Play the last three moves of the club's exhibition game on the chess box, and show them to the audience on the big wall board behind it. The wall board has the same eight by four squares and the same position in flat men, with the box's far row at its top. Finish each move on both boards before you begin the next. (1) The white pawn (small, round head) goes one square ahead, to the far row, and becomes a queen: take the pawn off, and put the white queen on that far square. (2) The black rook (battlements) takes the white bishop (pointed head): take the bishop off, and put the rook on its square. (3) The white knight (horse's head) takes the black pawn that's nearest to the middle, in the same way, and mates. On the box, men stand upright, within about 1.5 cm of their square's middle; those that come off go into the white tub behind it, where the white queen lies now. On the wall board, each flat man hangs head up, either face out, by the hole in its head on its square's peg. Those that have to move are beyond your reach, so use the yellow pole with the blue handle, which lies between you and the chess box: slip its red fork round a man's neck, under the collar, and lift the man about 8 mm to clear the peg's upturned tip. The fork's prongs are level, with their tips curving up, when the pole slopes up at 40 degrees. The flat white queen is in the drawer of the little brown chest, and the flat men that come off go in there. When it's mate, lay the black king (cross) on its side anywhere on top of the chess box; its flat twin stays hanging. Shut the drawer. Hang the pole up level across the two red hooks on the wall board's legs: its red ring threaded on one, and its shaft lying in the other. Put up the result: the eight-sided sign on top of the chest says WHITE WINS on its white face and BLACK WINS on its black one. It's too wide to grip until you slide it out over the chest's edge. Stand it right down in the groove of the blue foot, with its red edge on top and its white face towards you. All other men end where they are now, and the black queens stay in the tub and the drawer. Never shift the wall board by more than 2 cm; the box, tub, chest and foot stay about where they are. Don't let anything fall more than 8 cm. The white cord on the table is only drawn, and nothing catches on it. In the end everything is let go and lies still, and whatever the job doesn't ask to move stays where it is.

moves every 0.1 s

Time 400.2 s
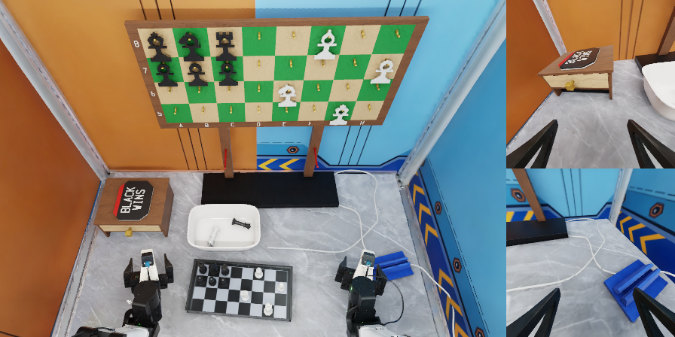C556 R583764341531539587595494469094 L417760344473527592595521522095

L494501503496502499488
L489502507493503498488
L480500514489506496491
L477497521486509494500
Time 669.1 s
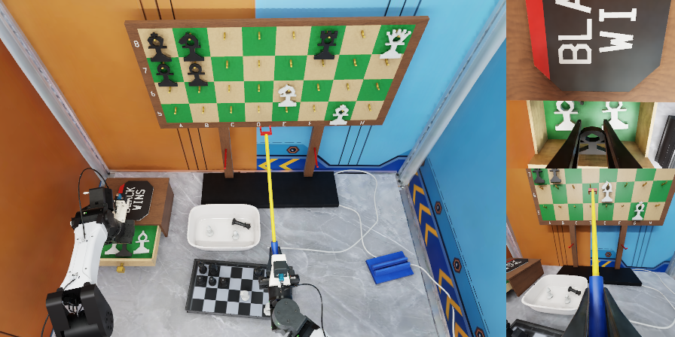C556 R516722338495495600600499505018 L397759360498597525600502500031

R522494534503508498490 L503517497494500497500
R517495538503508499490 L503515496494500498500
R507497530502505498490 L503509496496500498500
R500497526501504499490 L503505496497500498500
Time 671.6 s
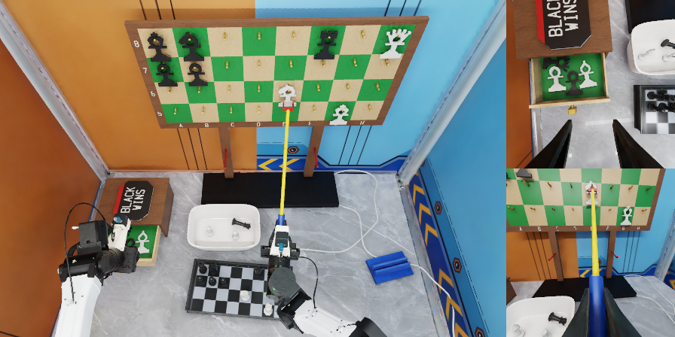C556 R519720356510491599600500490018 L410739337504589546600500491056

L526479467509507498500
L527482464508507497500
L520488474505505498500
L520489473504505498508
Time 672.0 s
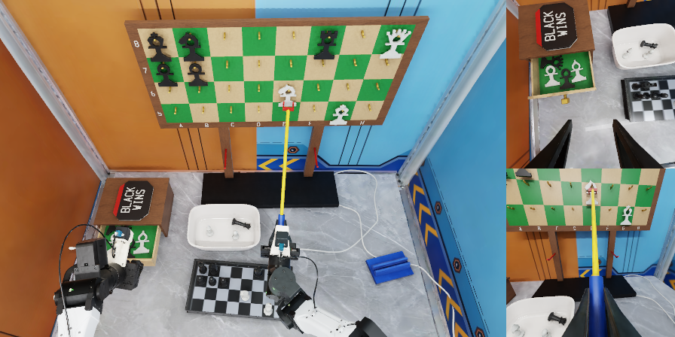C556 R519720356510492599599500490018 L416732328507584554599501485058

L519490474504505498508
L521491470504505497500
L517490475504504497500
L515492479503503498500
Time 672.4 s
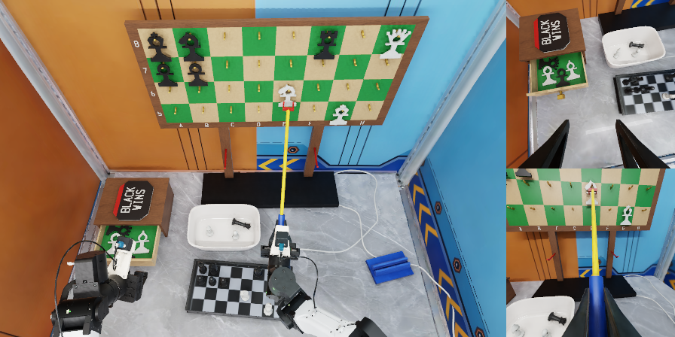C556 R519720356510492599599500490018 L420728321510581558598501481063

L513496482501502498500
L513498483500502498500
L510498484501501498500
L507500488
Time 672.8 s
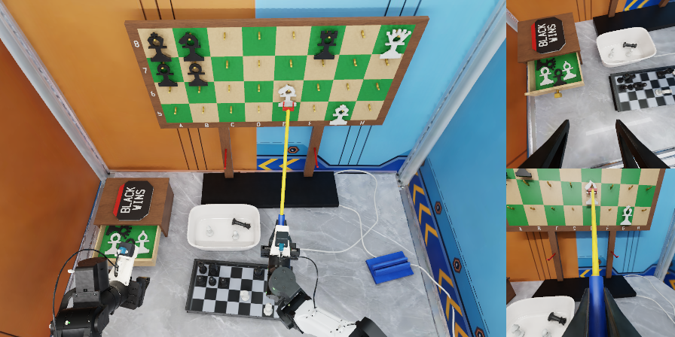C556 R519720356510492599599500490018 L423726317512579559598501478063

L505499493
L503497498501499498500
L503495500502499498500
L502492502503499498500
L502492502503499498500
L502492502503499498500
L503492502503500498500
L503492502503500498500
L503491502503500499500
L503491502503500499500
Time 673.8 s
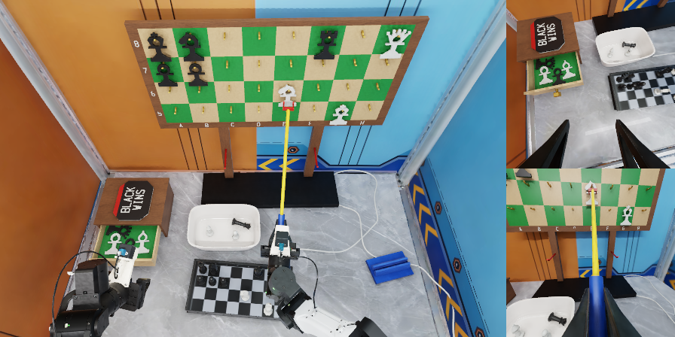C556 R519719356510491599599500490018 L423726317513579559598501478063

L503491502504500499500
L502492502503499499500
L502493502503499499500
L502492501503499499500
L502492501503499499500
L502493501503499499500
L502492501503499499500
L502493501503499499500
L502492501503499499500
L502493501503499499500
L502492501503499499500
R499501503 L502492501503499499500
R498503506 L502492501503499499500
R497503507 L502493501503499499500
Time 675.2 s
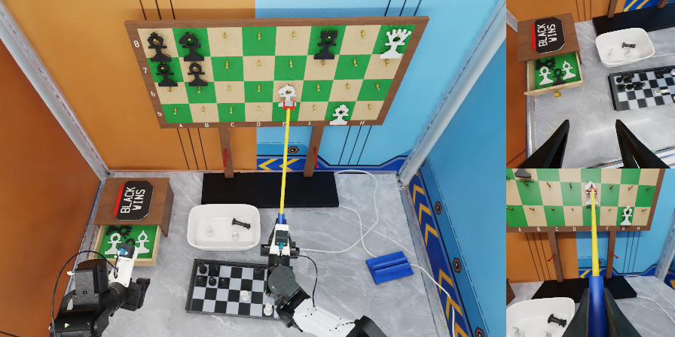C556 R519720357511491599599500489018 L423726317513579560598501479063

R497503508499500500490 L502493501503499499500
R497501508 L501493501503500499500
R497500508500501500490 L501493501503500499500
R496503508 L502493501503500499500
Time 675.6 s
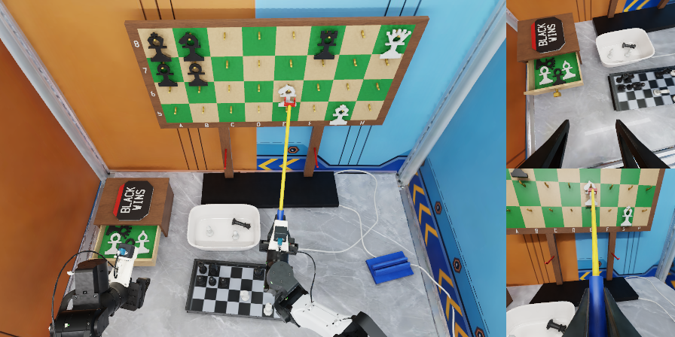C556 R518719359512490599599501488018 L423726317513579560598500479063

R497506506 L502493501503500499500
R499505503 L502493501503500499500
R500502501 L502493501503500499500
L502493501503500499500
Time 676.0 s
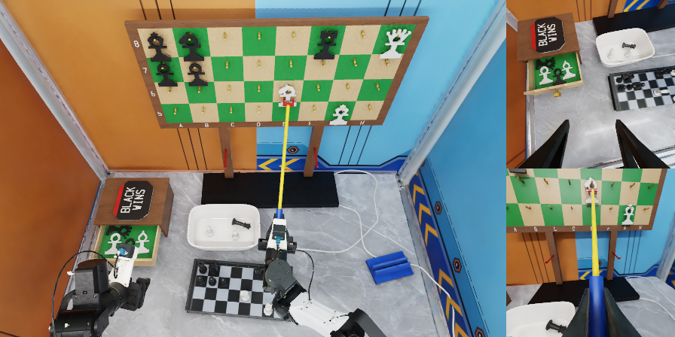C556 R518720361512491599599501488018 L423726317513579560598500479063

L502493501503500499500
R499502500 L502493501503500499500
R499502500 L502493501503500499500
R499502500 L501493501503500499500
R499502500 L501493501503500499500
R500502500 L501494502
R500502500 L502495502
R499502500 L501496502
R499502500 L501496501
R500502500 L501497501
R500502500 L501496501
R499502499 L501497501
R500502500 L501497501
R500502500 L501497501
R500502500 L501496502
R500502500 L501496501
R500502500 L501497501
R500502499 L501497501
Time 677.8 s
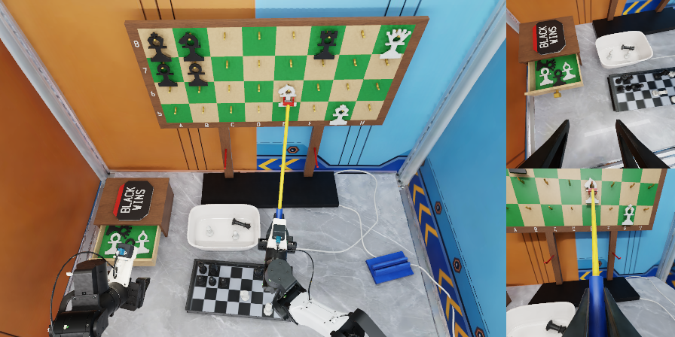C556 R518720361512491599599501488018 L424725317513578561598500479063

R500502499 L501497501
L501497501
L501497501
R498502504 L501497501
R497502508 L501497501
R496502509 L501497501
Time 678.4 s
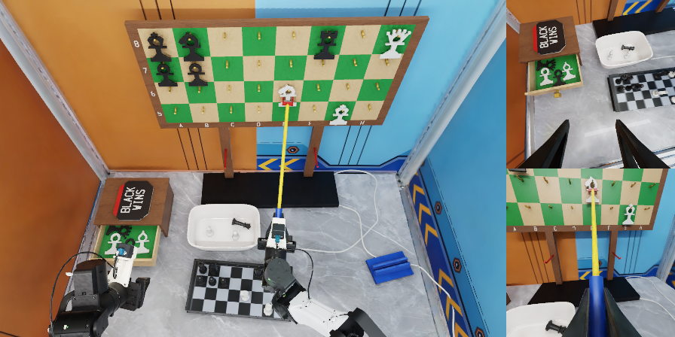C556 R518720362512491599599500488018 L424725317513578561598500479063

R496499507501500501490 L501498501
R496496504 L501498501
R496494503
R496492502502500501490
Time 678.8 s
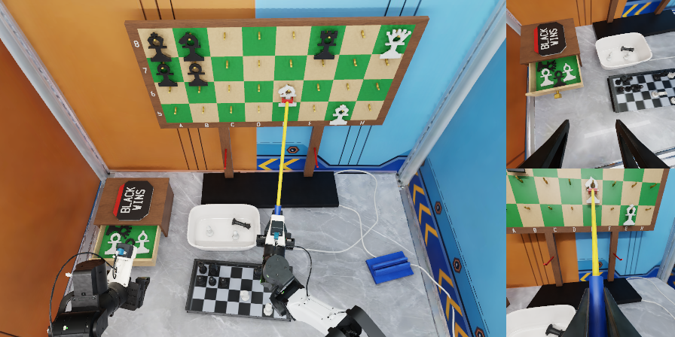C556 R517719363513490599599501488018 L424724317513578562598500479063

R496493502502499501490
R496494501502499501490
R497496501
R497497501
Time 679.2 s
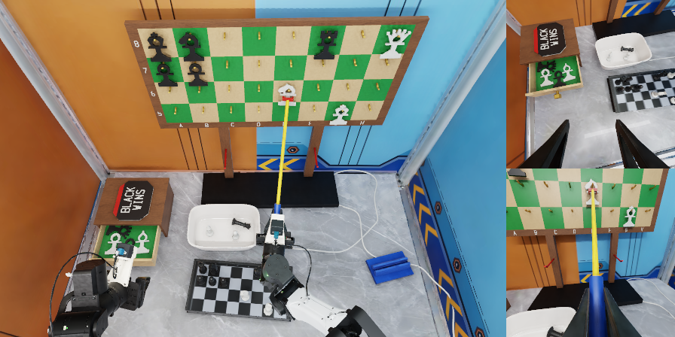C556 R517718363513490599599502488018 L424724317513578562598500479063

R497497501
R497497501
R497497501
R497497501
R497497500
R497497500
R498497500
R498497500
R498497499
R498497499
R499497499
R499497499
R499497499
R499497499
R499497499
R499495500501500501490
R499492501502500502490
R499492501
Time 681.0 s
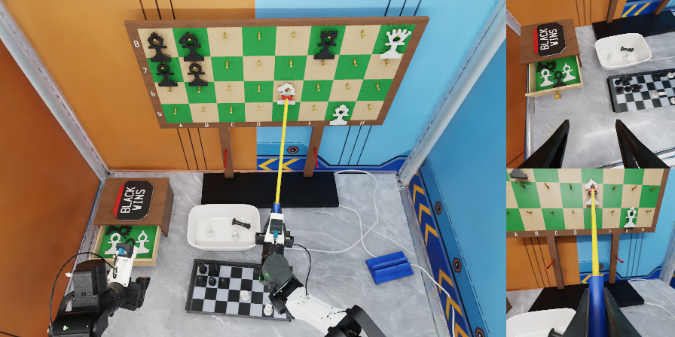C556 R516717364512489599599502488018 L424724317513578562598500479063

R500495500
R500497500
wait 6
R497498496
R494498493500501502490
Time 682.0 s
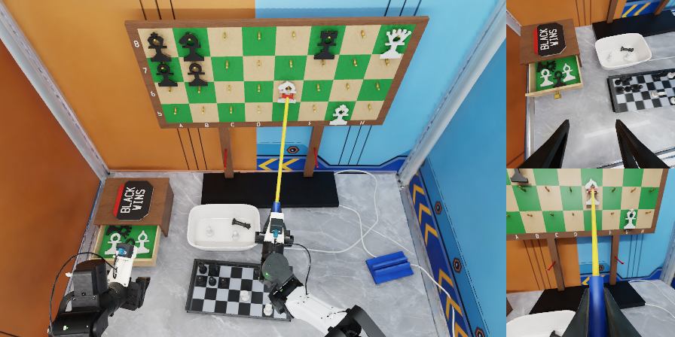C556 R516716364512488599599503488018 L424724317513578562598500479063

R493499491
R493499490500503502490
R495499490500504502490
R496499490500505502490
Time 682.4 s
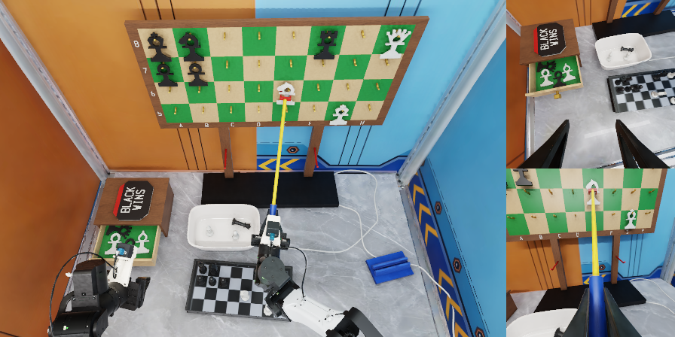C556 R513715361513488598599505488018 L424724317513578562598500479063

R496499489499505502490
R495501487499505502490
R495502486498505502490
R495502486498506502490
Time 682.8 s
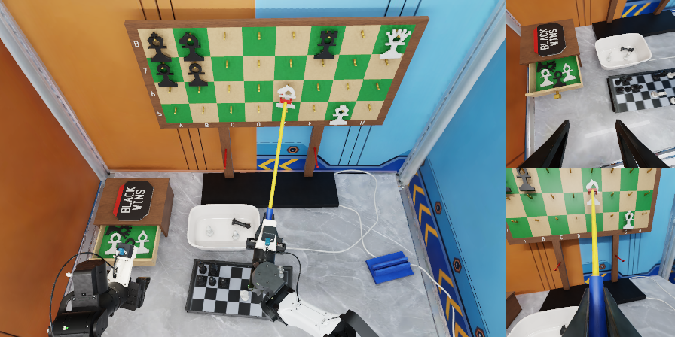C556 R510715358516488598599507485018 L424724317513578562598500479063

R498504479498505501490
R502507472497504499490
R493496470497498497490
R485481471496493494490
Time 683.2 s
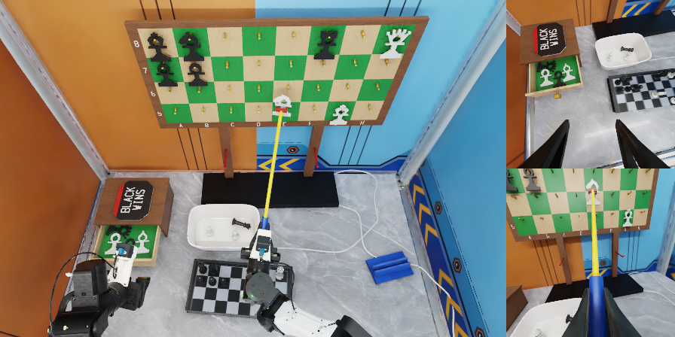C556 R507716351515490598599507486018 L424724317513578562598500479063

R473462476496488493490
R465455481495485491490
R460460492495484489490
R460472499494484488490
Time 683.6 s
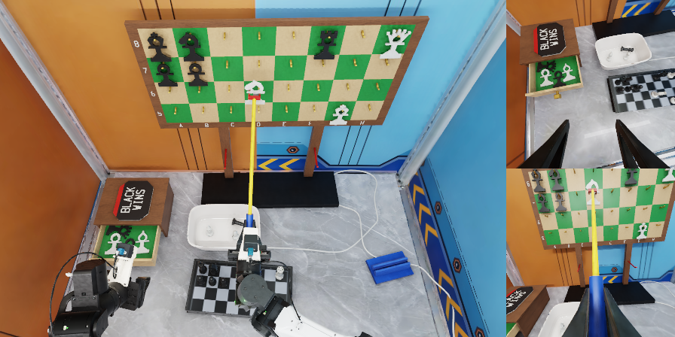C556 R496699347501489599600506499018 L424724317513578562598500479063

R473489508494489488490
R483499513494493490490
R490506515496496492490
R493511512496498493490
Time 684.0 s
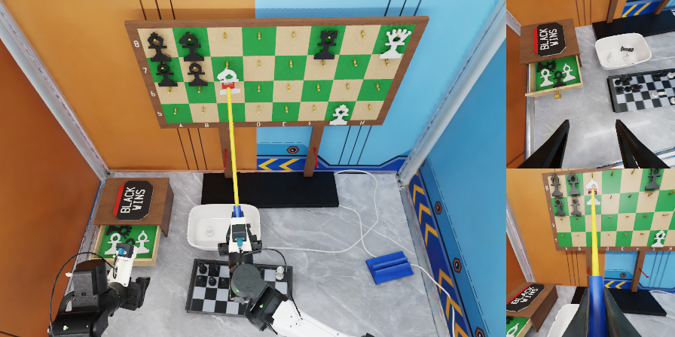C556 R490694349493490599600501508018 L424724317513578562598500479063

R497512512496499495490
R498508511497500496490
R498503510
R499502511
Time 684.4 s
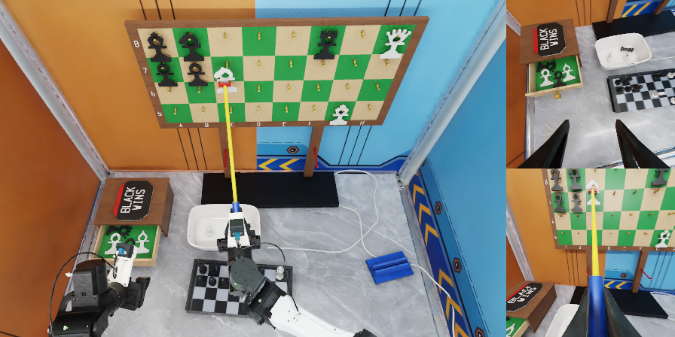C556 R489694352492491599600500508018 L424724317513578562598500479063

R499503510499500498490
R501504507499501499490
R503503505499502499490
R503502503
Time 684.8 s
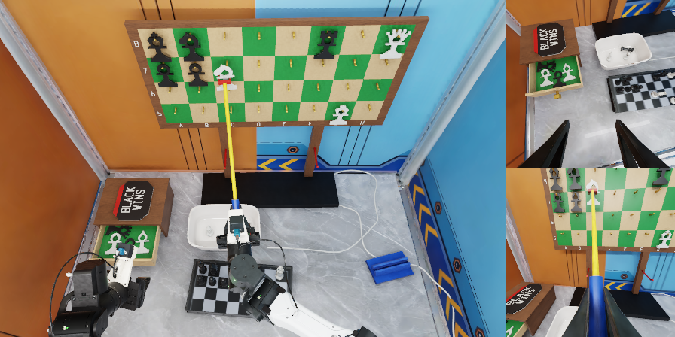C556 R489694354492491599600500508018 L424724317513578562598500479063

R504501502
R504502502
R503503502
R504503502
R504503502
R503503502
R504503502
R504503502
R504503502
R503503502
R504503502
R503503502
R503503502
R503503502
R503503502
R503503502
R503503502
R502503501
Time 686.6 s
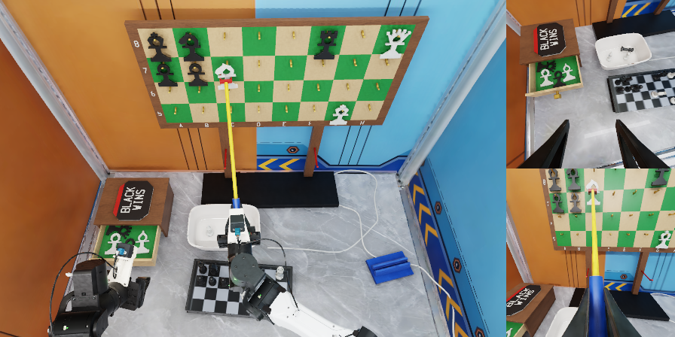C556 R489694354493491599600500507018 L424724317513578562598500479063

R501503500
R500502500
R500502500
hold
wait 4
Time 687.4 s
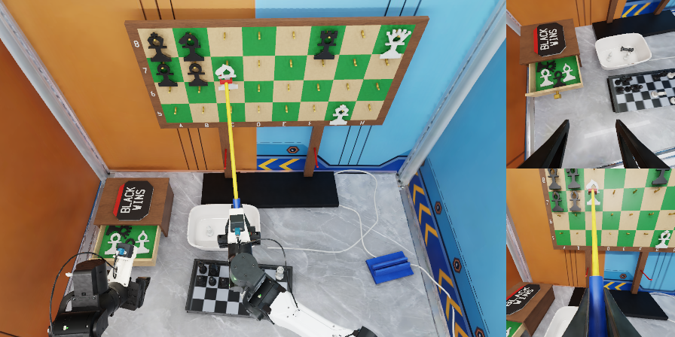C556 R490694354493491599600499507018 L424724317513578562598500479063

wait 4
R500499503
R500499506
R500499508
R500499506
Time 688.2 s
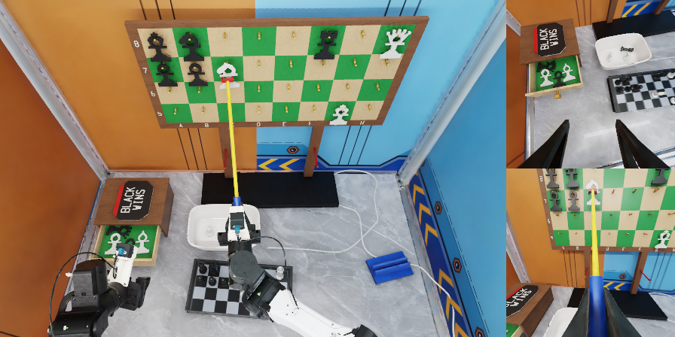C556 R490694356494492599600499506018 L424724317513578562598500479063

R500500503
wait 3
R497500501
R496500502500498500490
R496500501
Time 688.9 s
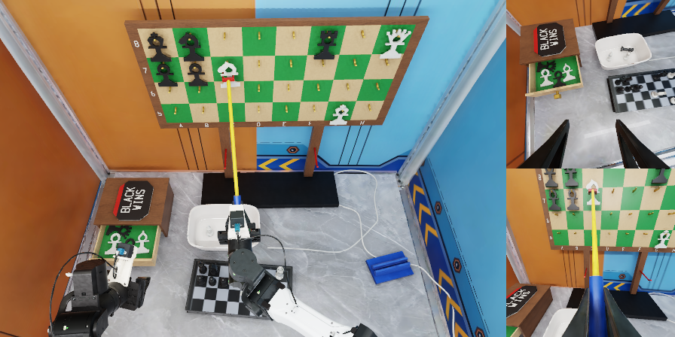C556 R490694357494492600600499506018 L424724317513578562598500479063

R496500501
R497500500
R497500500
R497500500
R497500500
R497500500
R497500500
R497500500
R498500500
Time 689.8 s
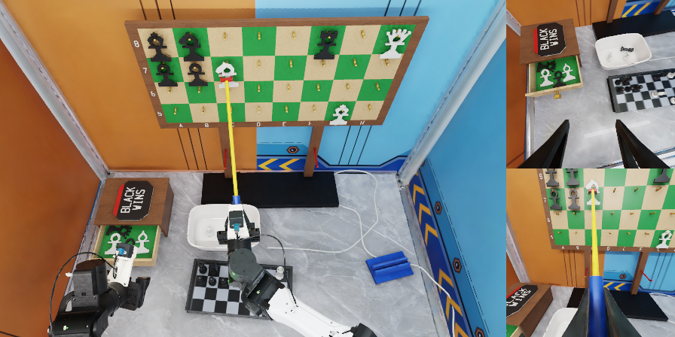C556 R489695357494492599600498506018 L424724317513578562598500479063

hold
hold
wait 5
R501499503
R502499505
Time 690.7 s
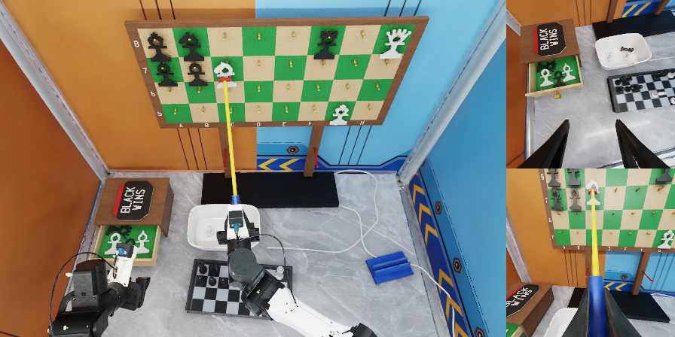C556 R489695357493492599600499507018 L424724317513578562598500479063

R502499508
R501500509
R500500507
R499501507
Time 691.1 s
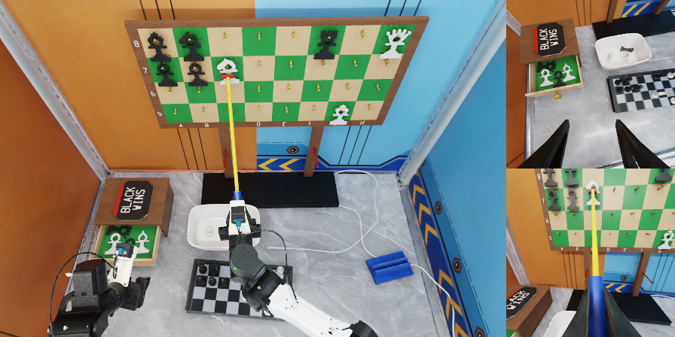C556 R490694360493492599600499507018 L424724317513578562598500479063

R499501507500499499490
R499501506
R499501504
hold
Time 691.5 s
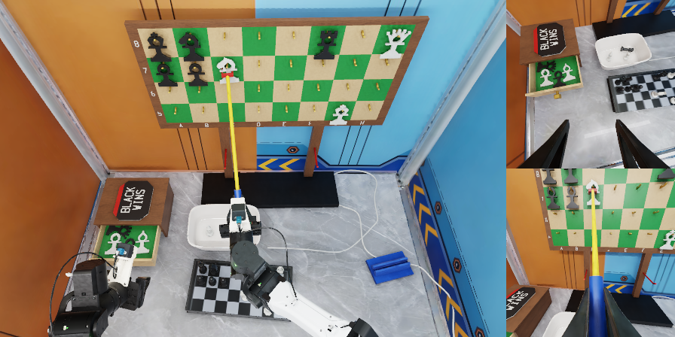C556 R490695361493492599600499507018 L424724317513578562598500479063

hold
hold
hold
hold
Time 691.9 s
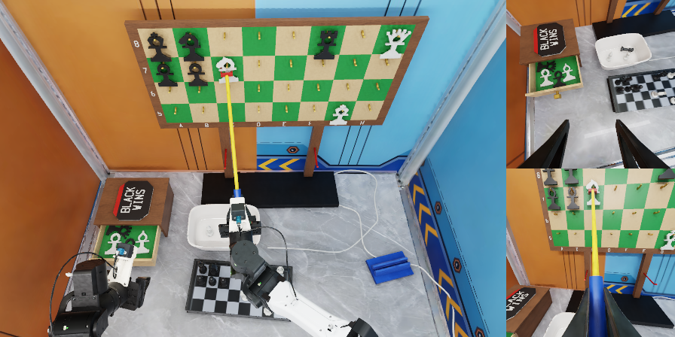C556 R490694362492491599600499508018 L424724317513578562598500479063

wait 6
R500502498500501499490
R500504496499503499490
R499506496499503499490
R500507496499504499490
R499509495499504499490
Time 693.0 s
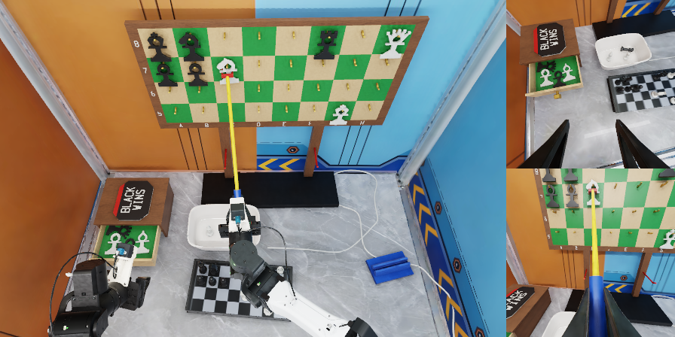C556 R490696362494492600600498506018 L424724317513578562598500479063

R498509494499504499490
R498509494498505499490
R499510494498505499490
R499507496499503499490
